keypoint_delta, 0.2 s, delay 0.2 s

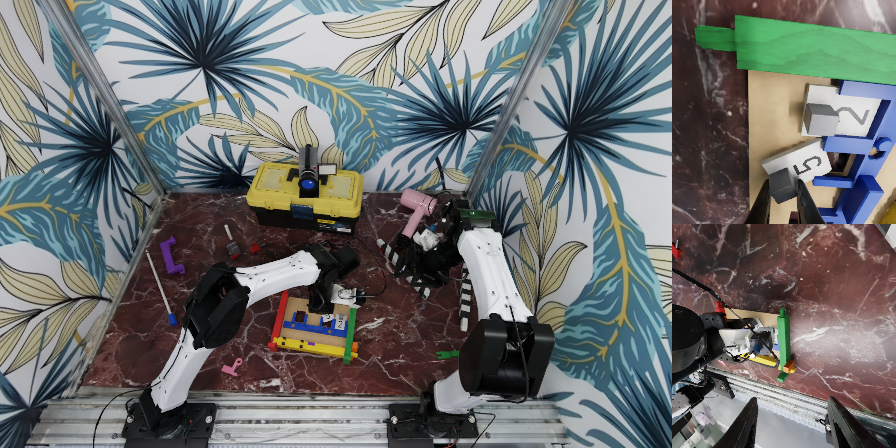R 181 694 382, -49 87 4, 86 49 -16, 47. L -24 868 383, 0 100 0, -5 0 -100, 17. Camera 898, 1 79 62, 100 -2 0

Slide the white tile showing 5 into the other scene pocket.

R500500500497498500504503499 L502502498501501505501501496
